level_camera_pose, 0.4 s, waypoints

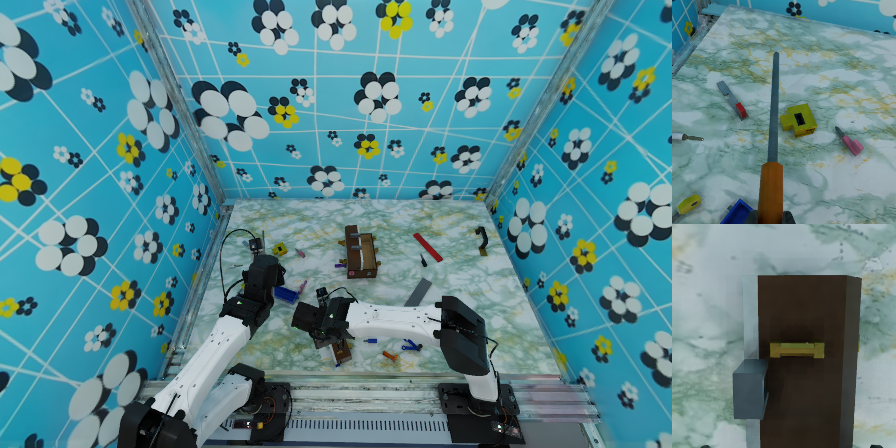R -19 815 278, -6 96 29, 94 -4 33, 70. L -219 698 432, -21 51 84, 97 -1 24, 12. Camera 883, -1 77 64, 100 1 0
R495704320494596529594496533070 L445674358479551584597499524012

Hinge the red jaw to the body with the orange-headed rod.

R496709320498596527594493533071 L445675358479550584597500525000
